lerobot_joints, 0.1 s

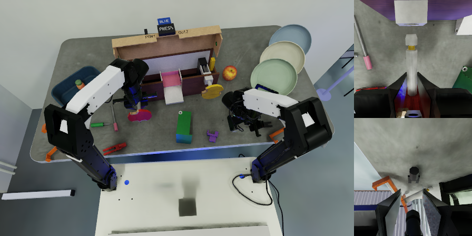R joints 22 88 48 -64 41 -65, 217 -344 58, 4 -69 -72, 100 5 1, 33. L joints -25 95 81 -73 -2 -33, 278 176 121, 5 1 -100, 13 -99 0, 16. Camera -150 31 819, 47 -1 -88, -5 -100 -1
{"right_j1.pos": 21.6, "right_j2.pos": 88.1, "right_j3.pos": 47.5, "right_j4.pos": -64.1, "right_j5.pos": 41.4, "right_j6.pos": -65.2, "right_grip.pos": 37, "left_j1.pos": -25.5, "left_j2.pos": 94.7, "left_j3.pos": 80.7, "left_j4.pos": -72.6, "left_j5.pos": -2.1, "left_j6.pos": -33.5, "left_grip.pos": 18}

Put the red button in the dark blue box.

{"right_j1.pos": 21.6, "right_j2.pos": 88.1, "right_j3.pos": 47.5, "right_j4.pos": -64.1, "right_j5.pos": 41.4, "right_j6.pos": -65.2, "right_grip.pos": 39, "left_j1.pos": -20.8, "left_j2.pos": 93.4, "left_j3.pos": 88.3, "left_j4.pos": -78.1, "left_j5.pos": -1.0, "left_j6.pos": -31.0, "left_grip.pos": 1}
